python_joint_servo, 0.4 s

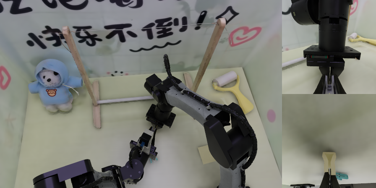R joints 31 118 85 -65 -18 59, 272 -87 33, -27 20 -94, -50 -87 -4, 4. L joints -71 117 36 74 -41 -5, 243 -69 93, 86 -50 -9, -50 -86 1, 15. Camera 32 -18 852, 43 -2 -90, -7 -100 -1
right.servo_j([0.538, 2.052, 1.481, -1.136, -0.314, 1.034])
right.gripper.move(0.004)
left.servo_j([-1.248, 2.037, 0.630, 1.283, -0.719, -0.093])
left.gripper.move(0.015)

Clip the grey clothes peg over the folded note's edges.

right.gripper.move(0.003)
left.servo_j([-1.246, 2.124, 0.632, 1.356, -0.714, -0.093])
left.gripper.move(0.000)
